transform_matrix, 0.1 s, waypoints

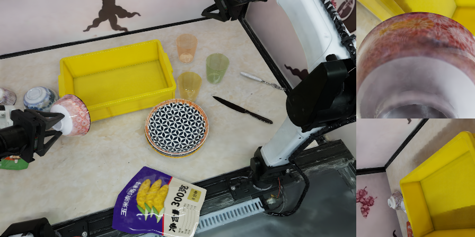R 406 -233 333, 58 60 -55, -29 -48 -83, 45. L 230 193 209, 52 -59 -62, 40 -48 78, 44. Camera -112 -12 711, 48 -15 -87, -29 -96 0
right matrix: 0.760 -0.291 0.581 0.406 -0.641 -0.479 0.600 -0.233 0.104 -0.828 -0.551 0.333; gripper: 0.045
left matrix: 0.755 0.404 0.516 0.230 0.656 -0.476 -0.586 0.193 0.009 0.781 -0.624 0.209; gripper: 0.044

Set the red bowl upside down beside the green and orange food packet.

right matrix: 0.776 -0.408 0.480 0.395 -0.630 -0.500 0.593 -0.238 -0.002 -0.763 -0.646 0.304; gripper: 0.046
left matrix: 0.782 0.464 0.416 0.228 0.618 -0.664 -0.422 0.220 0.081 0.587 -0.806 0.194; gripper: 0.000
